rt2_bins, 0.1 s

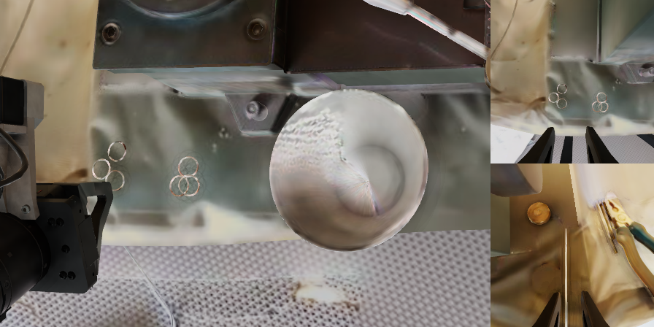R 261 -378 33, 60 -10 -79, -13 -99 3, 22. L 225 208 81, 50 2 -87, 1 -100 -2, 33. Camera 151 -200 722, 14 39 -91, 6 -92 -39

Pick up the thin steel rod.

0 127 129 125 130 130 128 195 128 128 128 128 128 128 166
